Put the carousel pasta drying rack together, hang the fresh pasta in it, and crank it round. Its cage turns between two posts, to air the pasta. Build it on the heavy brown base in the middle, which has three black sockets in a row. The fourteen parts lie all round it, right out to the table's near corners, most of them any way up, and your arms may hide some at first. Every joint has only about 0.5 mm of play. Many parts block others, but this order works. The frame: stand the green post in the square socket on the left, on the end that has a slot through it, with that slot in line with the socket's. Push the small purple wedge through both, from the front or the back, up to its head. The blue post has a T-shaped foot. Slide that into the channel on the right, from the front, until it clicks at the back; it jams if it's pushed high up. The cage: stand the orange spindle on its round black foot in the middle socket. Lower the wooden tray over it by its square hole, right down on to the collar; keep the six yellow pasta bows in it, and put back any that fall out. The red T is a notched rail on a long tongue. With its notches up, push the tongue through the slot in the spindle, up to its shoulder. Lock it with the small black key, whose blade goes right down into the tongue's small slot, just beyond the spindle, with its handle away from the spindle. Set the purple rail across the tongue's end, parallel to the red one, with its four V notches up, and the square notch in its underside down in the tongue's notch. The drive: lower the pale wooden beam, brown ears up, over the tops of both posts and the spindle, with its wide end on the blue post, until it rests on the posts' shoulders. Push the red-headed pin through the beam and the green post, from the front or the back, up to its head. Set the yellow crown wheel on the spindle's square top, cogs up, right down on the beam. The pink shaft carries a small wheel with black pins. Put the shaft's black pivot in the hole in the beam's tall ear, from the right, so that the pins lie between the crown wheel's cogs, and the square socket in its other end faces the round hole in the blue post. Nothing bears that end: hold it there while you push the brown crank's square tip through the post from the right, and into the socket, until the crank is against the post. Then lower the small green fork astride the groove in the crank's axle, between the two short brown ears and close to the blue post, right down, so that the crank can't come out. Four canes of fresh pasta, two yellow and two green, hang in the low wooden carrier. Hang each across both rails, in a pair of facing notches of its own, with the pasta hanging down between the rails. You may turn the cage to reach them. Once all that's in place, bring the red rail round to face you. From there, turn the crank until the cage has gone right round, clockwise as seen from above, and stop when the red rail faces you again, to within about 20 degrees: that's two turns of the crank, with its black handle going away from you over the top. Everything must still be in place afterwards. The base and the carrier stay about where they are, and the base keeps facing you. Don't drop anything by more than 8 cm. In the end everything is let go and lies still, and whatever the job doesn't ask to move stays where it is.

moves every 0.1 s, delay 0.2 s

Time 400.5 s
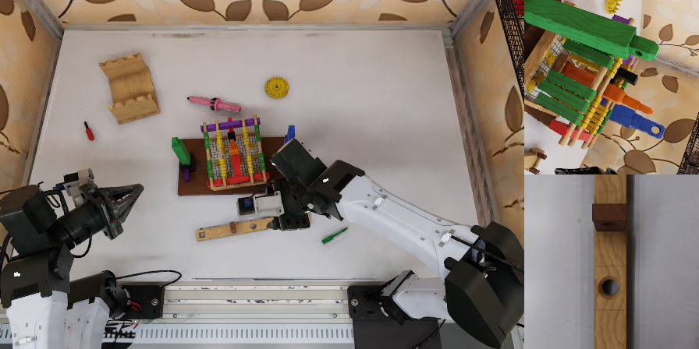C571 R504692291451587491483500599041 L443664302566537566508410543000

R498530500502499501500
R493522502503499503500
R491517503504499503500
R491516501503500502500
R493512499
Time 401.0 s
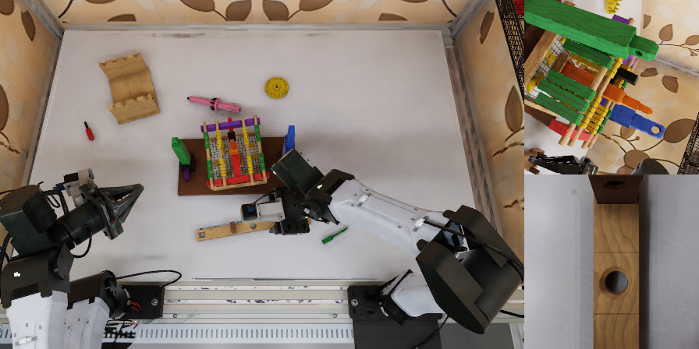C571 R505703291452587491483501599041 L443664302566537566508410543000

R495510498
R496510499
R496513498
R498513497
R498513497
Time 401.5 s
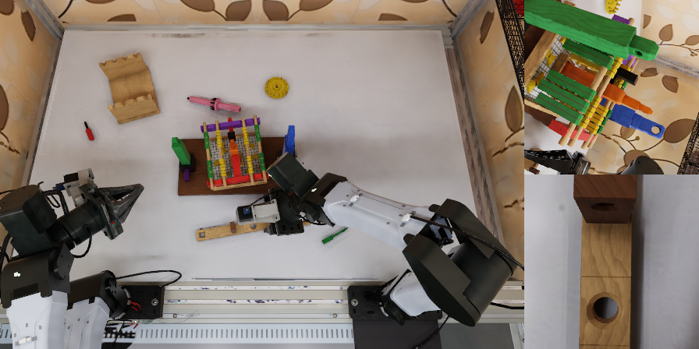C571 R502706291450586491482499598041 L443664302566537566508410543000

R498512497
R499511498
R501509498
R503507499
R503506498
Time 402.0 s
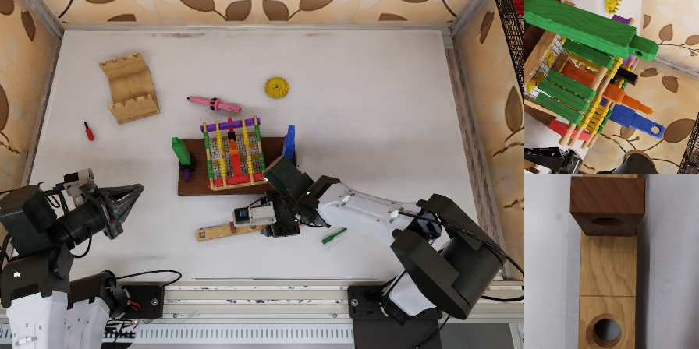C571 R500708291450586491482500598041 L443664302566537566508410543000

R504507498
R504507498
R503505498
R501503500
hold
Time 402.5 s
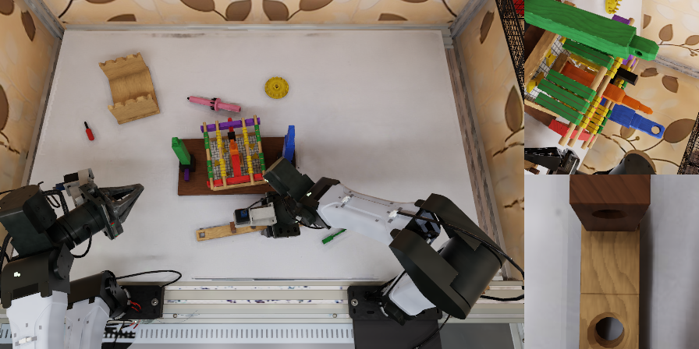C571 R501710290451587491483500598041 L443664302566537566508410543000

hold
hold
hold
hold
R500500499499499500460
R500500499499499500460
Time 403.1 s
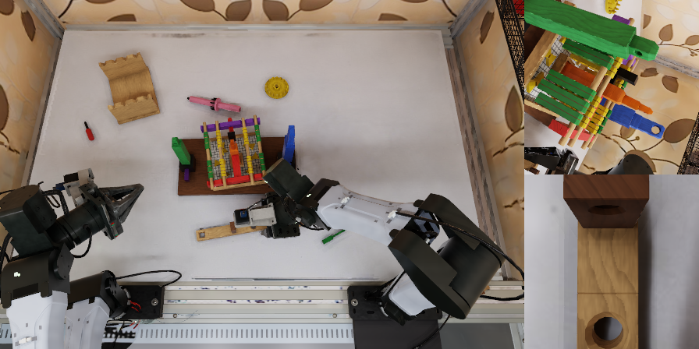C571 R501710291451587492483499599041 L443664302566537566508410543000

R500500499500499500478
R500500499500499500477
R501500499500500500477
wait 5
R501491499
R501482500
R503464501
R502446504
R500429510502502502490
